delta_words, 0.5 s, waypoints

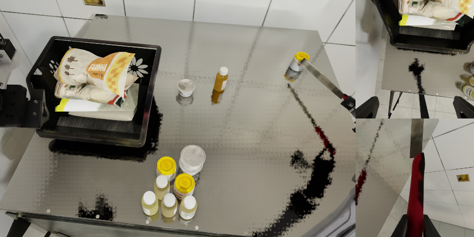R 618 597 458, 31 52 80, 51 -80 32, 19. L -285 394 280, -2 90 44, 100 1 2, 92. Camera 702, 4 81 58, 100 -5 0

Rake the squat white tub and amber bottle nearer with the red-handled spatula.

R right 56 down 26 away 60 cw 5 close 19 L right 0
